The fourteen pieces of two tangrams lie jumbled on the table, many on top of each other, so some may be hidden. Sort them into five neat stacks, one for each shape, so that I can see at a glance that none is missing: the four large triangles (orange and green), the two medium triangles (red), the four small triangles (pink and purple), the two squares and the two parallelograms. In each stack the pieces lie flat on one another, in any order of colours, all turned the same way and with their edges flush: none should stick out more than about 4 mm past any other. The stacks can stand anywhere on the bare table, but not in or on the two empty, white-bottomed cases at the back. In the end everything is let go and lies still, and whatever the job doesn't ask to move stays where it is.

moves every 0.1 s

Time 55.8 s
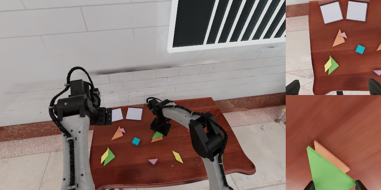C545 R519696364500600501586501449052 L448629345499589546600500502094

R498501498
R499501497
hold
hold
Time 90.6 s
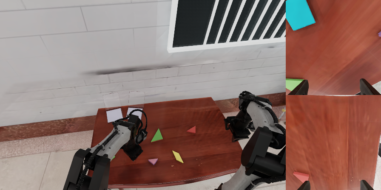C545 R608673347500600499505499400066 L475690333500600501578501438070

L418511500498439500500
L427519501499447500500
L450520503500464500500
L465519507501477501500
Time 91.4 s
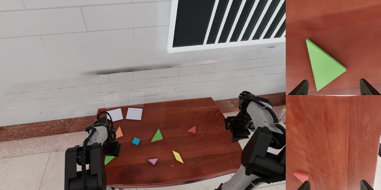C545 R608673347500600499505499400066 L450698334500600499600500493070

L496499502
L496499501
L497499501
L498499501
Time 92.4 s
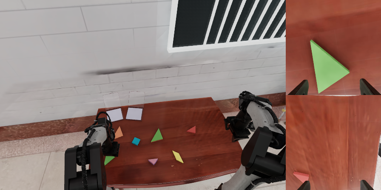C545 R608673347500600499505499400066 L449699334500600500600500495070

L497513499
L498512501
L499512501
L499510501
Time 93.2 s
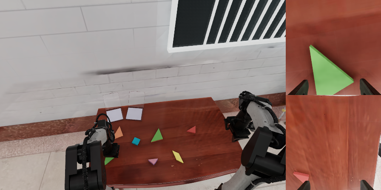C545 R608673347500600499505499400066 L448702335499600502600501496070

L500504498
L500504498
L500503498
L500502499
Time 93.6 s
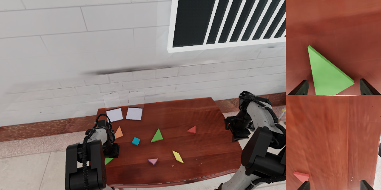C545 R608673347500600499505499400066 L448703334500600500600500496070

hold
hold
hold
hold
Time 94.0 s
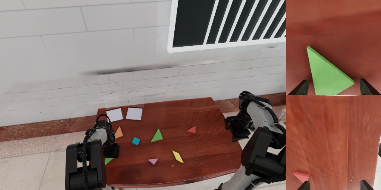C545 R608673347500600499505499400066 L448703334500600500600500495070

L500500500499500500477
L500500500499499500477
L500500500500499500488
hold
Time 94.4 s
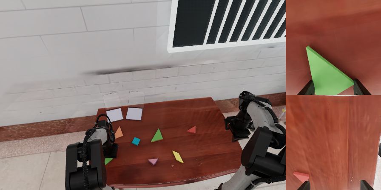C545 R608673347500600499505499400066 L448703334500600500600500495053

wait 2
L500481500500499500506
L500462500
L505454502500501500500
L510452504501503500500
L534467507498509499500
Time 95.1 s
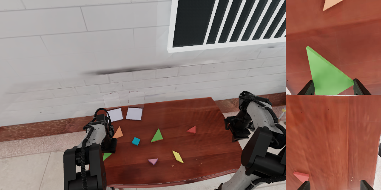C545 R608673347500600499505499400066 L449693338499600503600501493053

L556479512496515499500
L574487522497520500500
L579493527497519500500
L581495530497516500500
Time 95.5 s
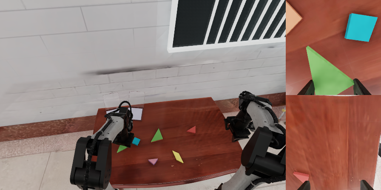C545 R608673347500600499505499400066 L473690346500600502595500469053

L581495531498513500500
L581496532498510500500
L580499530498508501500
L573505526497506501500
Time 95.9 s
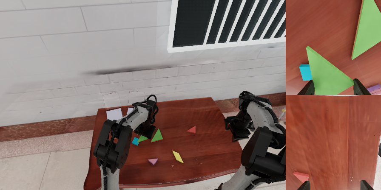C545 R608673347500600499505499400066 L501691359501600503589500454053

L565510521497505501500
L545510511496503502500
L530507505496502502500
L514501497496501502500
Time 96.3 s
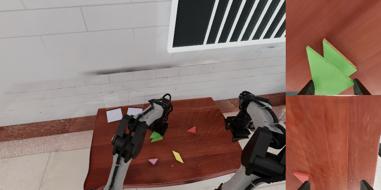C545 R608673347500600499505499400066 L516695365501600503586500450053

L507498495497500502500
L503497492497500501500
L503497493
L504497493
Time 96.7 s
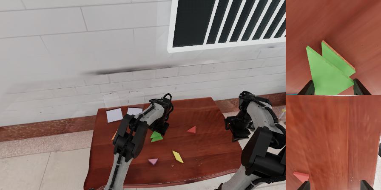C545 R608673347500600499505499400066 L517695365501600502587500450053

L503497493
L503497494
L502499496
L501500498
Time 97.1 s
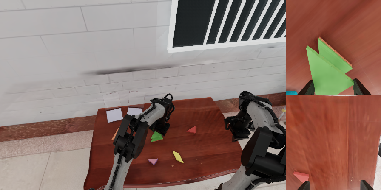C545 R608673347500600499505499400066 L517694364500600501586500450053

hold
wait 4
L502504499
L503508498
L503512497
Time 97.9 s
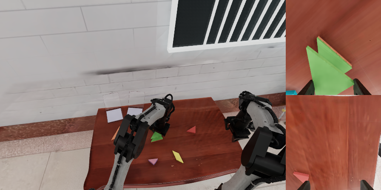C545 R608673347500600499505499400066 L518695363500600500586500450053

L503516497
L502518498
L502518501
L502515503
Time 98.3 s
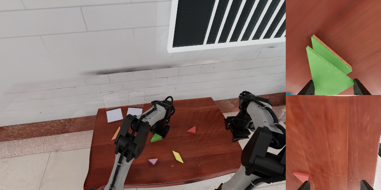C545 R608673347500600499505499400066 L517698362499600498586500450053

L502512503
L502509503
L502508502
L502508502
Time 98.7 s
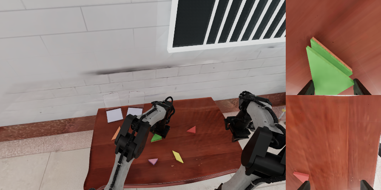C545 R608673347500600499505499400066 L518699362499600499586500450053

L502508502
L501506502
L502503502
L501501501
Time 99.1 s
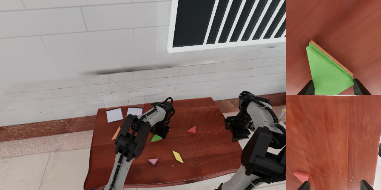C545 R608673347500600499505499400066 L518701363500600500586500450053

hold
hold
hold
hold
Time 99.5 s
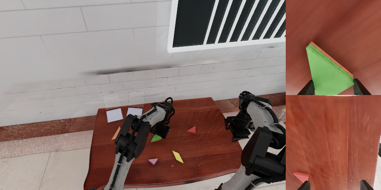C545 R608673347500600499505499400066 L518701363500600500586500450053

L500499499500501500514
L500499499500501500514
L500499499500501500509
hold
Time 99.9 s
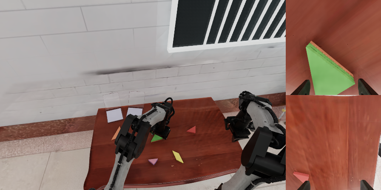C545 R608673347500600499505499400066 L518701362500600500586500450066

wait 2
L501484500
L500470500
L495464501
L489461501
L463467501500503501505
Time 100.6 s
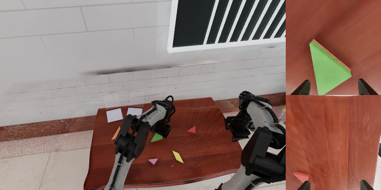C545 R608673347500600499505499400066 L518697363500600500586500449066

L439470502500504501505
L414475505500502500500
L401481506500499501500
L401489506501499500500
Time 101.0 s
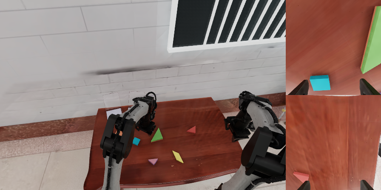C545 R608673347500600499505499400066 L492693365499600498588500452070

L406494507502499500500
L416502509503497500500
L424507511505495500500
L444507510505496500500
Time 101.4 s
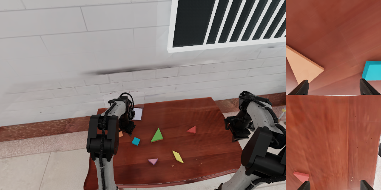C545 R608673347500600499505499400066 L465696367500600496592499460070

L460506509505496500500
L479502509504499500500
L490501506
L494500503
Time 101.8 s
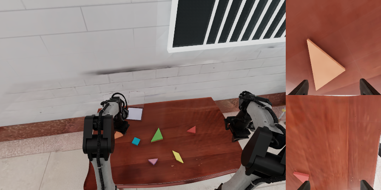C545 R608673347500600499505499400066 L459697369500600499593500462070

L495500502
L495500502
L496500502
L496500501
